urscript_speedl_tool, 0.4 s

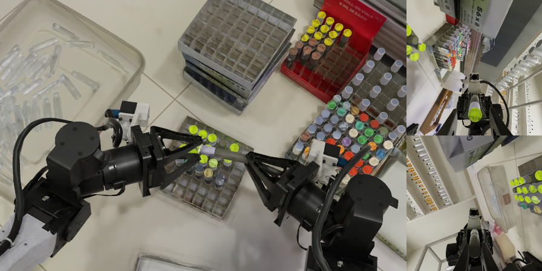R 76 759 229, -72 19 67, -8 93 -35, 13. L -16 759 247, 93 20 30, 9 -94 34, 36. Camera 970, 0 94 34, 100 0 0

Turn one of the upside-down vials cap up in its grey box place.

speedl(in_tool([0.000, 0.000, 0.000, 0.00, 0.00, 0.00]), a=5) # right
rq_move(255) # right
speedl(in_tool([0.000, -0.006, -0.001, 0.02, 0.00, 0.00]), a=5) # left
rq_move(156) # left
